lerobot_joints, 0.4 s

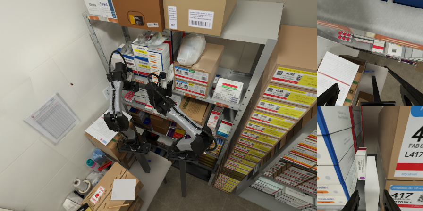R joints 56 56 67 -25 69 14, 260 -60 931, 97 -23 -9, -23 -97 -1, 37. L joints 12 77 97 -83 6 11, 276 205 823, 47 0 -89, -2 -100 0, 93. Camera -449 -231 1632, 59 22 -78, 20 -97 -12
{"right_j1.pos": 55.6, "right_j2.pos": 55.9, "right_j3.pos": 67.1, "right_j4.pos": -25.0, "right_j5.pos": 68.5, "right_j6.pos": 13.5, "right_grip.pos": 39, "left_j1.pos": 11.9, "left_j2.pos": 76.8, "left_j3.pos": 97.1, "left_j4.pos": -83.1, "left_j5.pos": 5.7, "left_j6.pos": 11.3, "left_grip.pos": 100}

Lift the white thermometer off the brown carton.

{"right_j1.pos": 51.0, "right_j2.pos": 57.1, "right_j3.pos": 66.0, "right_j4.pos": -20.8, "right_j5.pos": 63.1, "right_j6.pos": 10.9, "right_grip.pos": 39, "left_j1.pos": 11.9, "left_j2.pos": 76.8, "left_j3.pos": 97.1, "left_j4.pos": -83.1, "left_j5.pos": 5.7, "left_j6.pos": 11.3, "left_grip.pos": 100}
